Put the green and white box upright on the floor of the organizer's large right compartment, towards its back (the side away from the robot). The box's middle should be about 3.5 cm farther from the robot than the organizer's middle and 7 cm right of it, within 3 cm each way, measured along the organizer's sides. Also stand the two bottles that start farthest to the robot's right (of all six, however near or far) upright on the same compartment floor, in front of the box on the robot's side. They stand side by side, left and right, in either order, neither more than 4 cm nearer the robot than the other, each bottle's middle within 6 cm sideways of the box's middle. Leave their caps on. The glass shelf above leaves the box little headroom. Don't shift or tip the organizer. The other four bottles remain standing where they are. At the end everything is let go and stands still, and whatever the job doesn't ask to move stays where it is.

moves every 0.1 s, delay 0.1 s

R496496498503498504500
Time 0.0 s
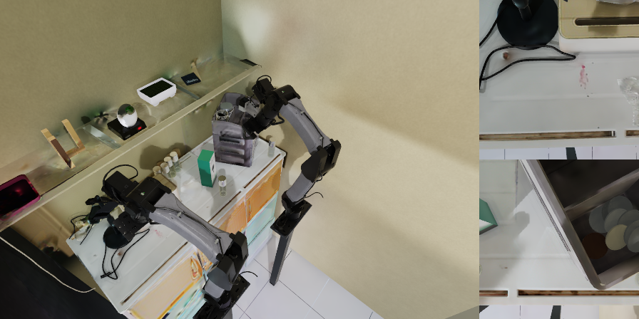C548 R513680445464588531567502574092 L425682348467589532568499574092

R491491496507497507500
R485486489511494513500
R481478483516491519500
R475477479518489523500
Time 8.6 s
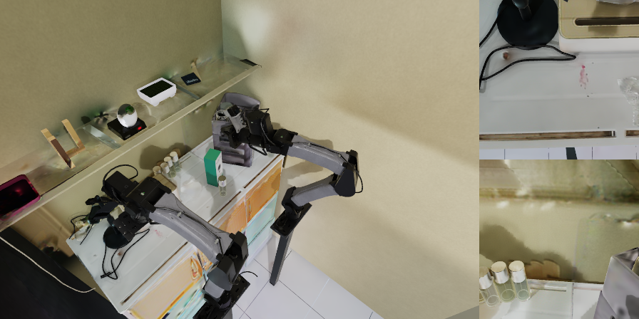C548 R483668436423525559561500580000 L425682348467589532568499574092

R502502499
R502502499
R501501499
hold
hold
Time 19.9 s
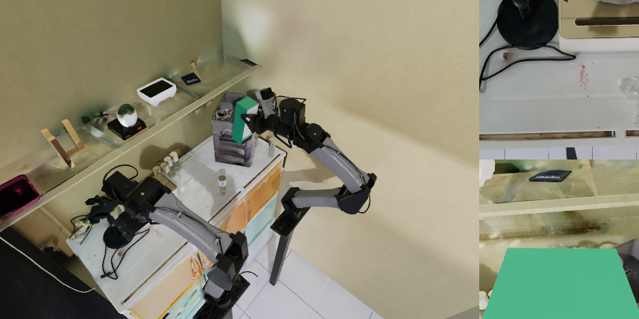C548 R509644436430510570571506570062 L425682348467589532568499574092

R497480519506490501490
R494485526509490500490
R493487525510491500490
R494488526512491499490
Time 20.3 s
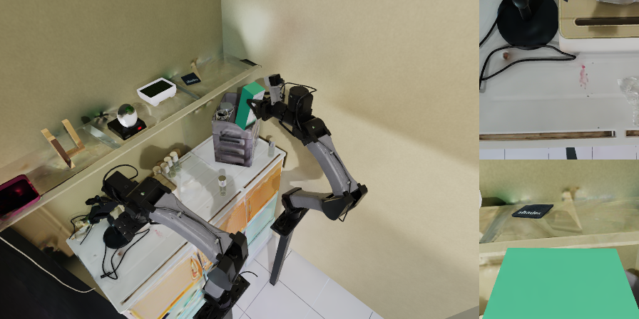C548 R513636445431503572572504569062 L425682348467589532568499574092

R497490529512492499490
R500494535512493498490
R499499528509494498490
R498506529507494497490
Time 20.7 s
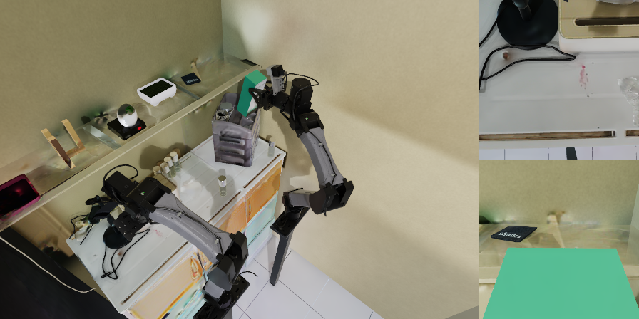C548 R516631458430494571571496570062 L425682348467589532568499574092

R500513533505494497490
R504513538505495497490
R503514533504496497490
R502519533502495497490
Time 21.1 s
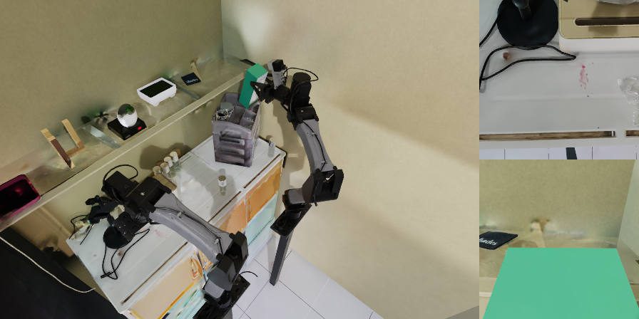C548 R517632467429491570570492571062 L425682348467589532568499574092

R503522533501495498490
R505523534501495498490
R505530534498495498490
R503533532496495499490
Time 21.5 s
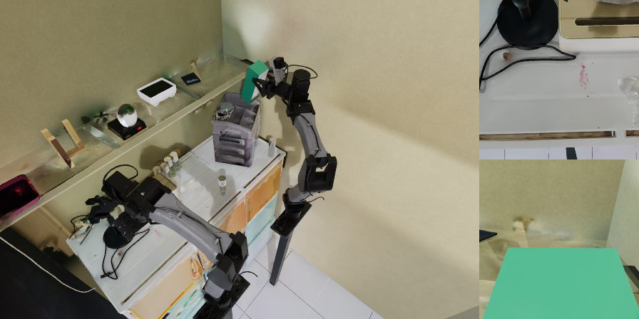C548 R520634478427489568569488572062 L425682348467589532568499574092

R501533525495494499490
R499533521495494500490
R498534516493494501490
R497535514492495501490
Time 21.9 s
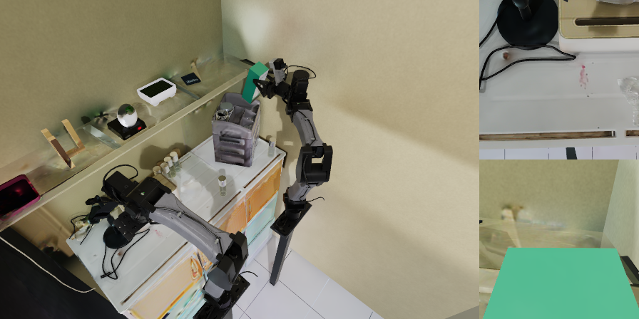C548 R520640485425489565566488574062 L425682348467589532568499574092

R498536512491496501490
R499537512490497501490
R499539512489498500490
R498541512488499499490
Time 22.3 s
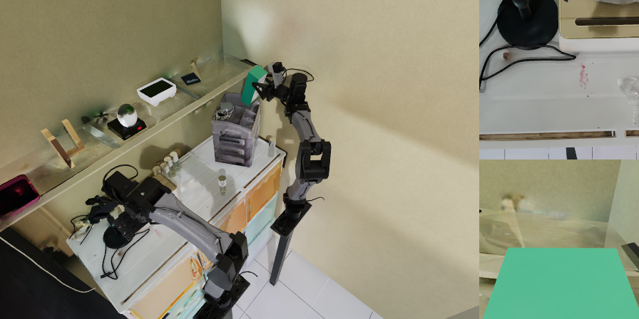C548 R520645488423490564564490576062 L425682348467589532568499574092

R495541512486498498490
R492542512485498498490
R489538513484497497490
R484534513483496496490
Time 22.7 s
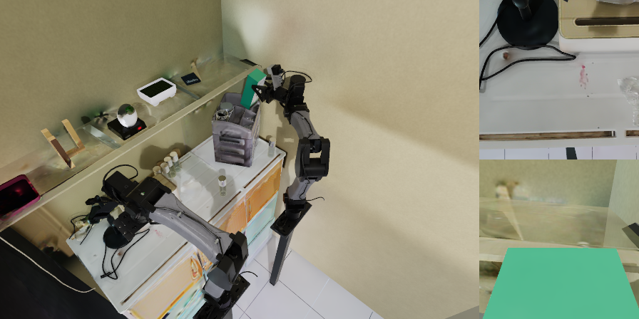C548 R519651491423494563564494577062 L425682348467589532568499574092

R482528513484496495490
R483520512486496495490
R479519513487496495490
R473519516487495495490
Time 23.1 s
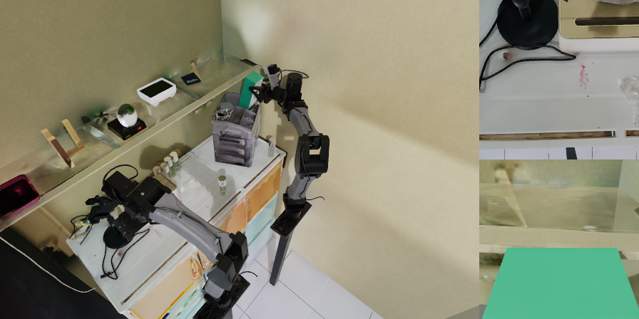C548 R517653492421502562562498579062 L425682348467589532568499574092

R469518518489496494490
R466516518491496494490
R471513515495498495490
R473510513498498495490
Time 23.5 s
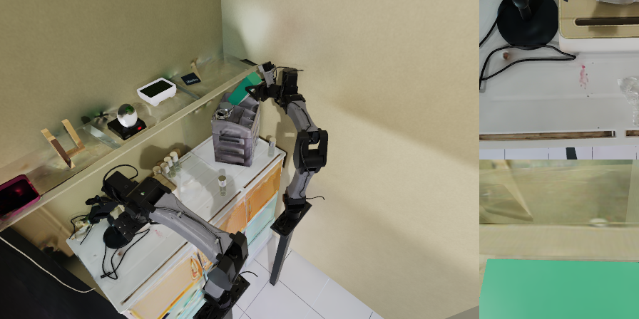C548 R512656495420513558559507580063 L425682348467589532568499574092

R473507513501498495490
R475502513503499495490
R484499510503501496490
R492501507502501497490
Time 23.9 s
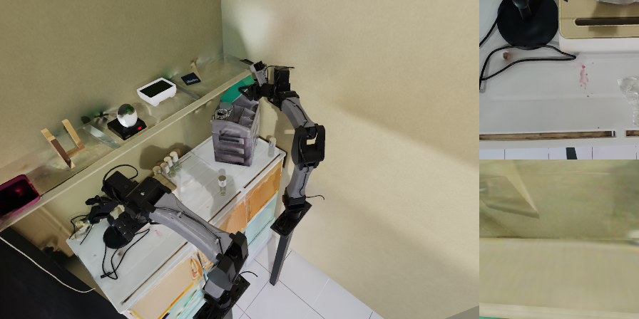C548 R505658497418515556557506582062 L425682348467589532568499574092

R489502507502501497490
R486502506502501497490
R484503506502501496490
R484503506502501497490
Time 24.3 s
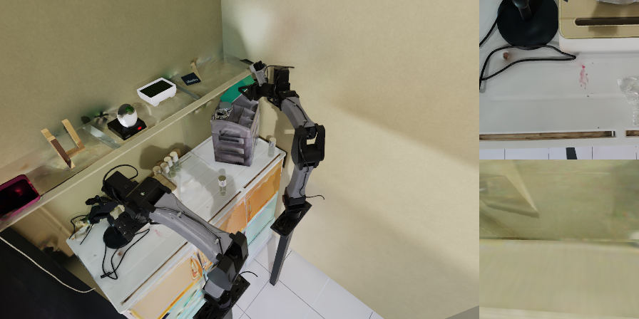C548 R504658498419516556557505582062 L425682348467589532568499574092

R488503506502500497490
R491503506
R492503506
R492503505
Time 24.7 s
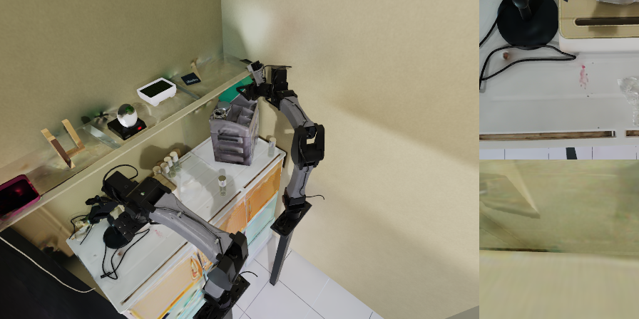C548 R503658498419517556558505582062 L425682348467589532568499574092

R492503506
R492503506
R492503506
R492503506
R494504503
R497504501503500499490
R500504498503500500490
R502505496503500500490
R503505494503500501490
R504505492
R504506490501500501490
